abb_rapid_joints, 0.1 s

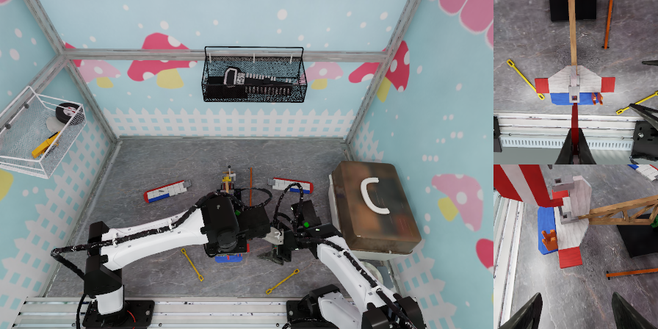R joints 16 60 32 -38 -46 -56, 171 -130 112, 8 77 -64, 99 -12 -2, 69. L joints -73 108 109 -88 -12 -75, 142 -27 191, 20 2 -98, 5 -100 -1, 4. Camera -117 -75 883, 63 -1 -78, 0 -100 1
T_ROB_R: MoveAbsJ [15.9,59.9,32.1,-37.5,-45.9,-56.4], vmax, fine, tool0;
T_ROB_R: g_MoveTo 68.6;
T_ROB_L: MoveAbsJ [-72.7,108.5,108.9,-87.9,-11.9,-75.2], vmax, fine, tool0;
T_ROB_L: g_MoveTo 4.4;

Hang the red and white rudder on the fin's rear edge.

T_ROB_R: g_MoveTo 69.7;
T_ROB_L: MoveAbsJ [-72.6,108.2,108.2,-87.4,-12.4,-75.1], vmax, fine, tool0;
T_ROB_L: g_MoveTo 0.0;
